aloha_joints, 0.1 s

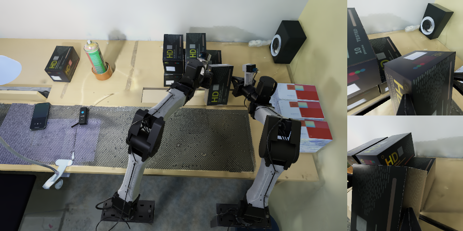R joints -8 119 74 29 -39 2, 570 -206 167, 83 52 -22, 47 -85 -23, 0. L joints -27 130 107 -2 9 -9, 575 -92 193, 73 -54 -42, -51 -84 19, 0. Camera -82 33 950, 49 3 -87, 4 -100 -1
[-0.470, 2.268, 1.868, -0.035, 0.151, -0.151, 0.00, -0.147, 2.085, 1.283, 0.505, -0.685, 0.035, 0.00]

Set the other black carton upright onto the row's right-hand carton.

[-0.493, 2.352, 1.959, -0.054, 0.259, -0.136, 0.00, -0.109, 2.133, 1.338, 0.514, -0.768, 0.039, 0.00]
